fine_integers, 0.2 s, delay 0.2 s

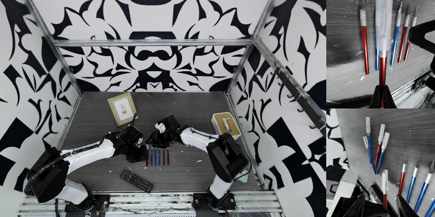R 268 7 93, 0 76 -65, 0 -65 -76, 45. L 192 32 68, -1 -51 -86, 3 -86 51, 7. Camera -121 -45 885, 63 -2 -78, -2 -100 1
26810,732,9253,-22771,53,-20,4523,19236,3242,6824,26042,361,-183,684

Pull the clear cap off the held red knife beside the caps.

26814,1799,7295,-22763,147,56,4586,19037,2233,8359,25436,64,-39,0
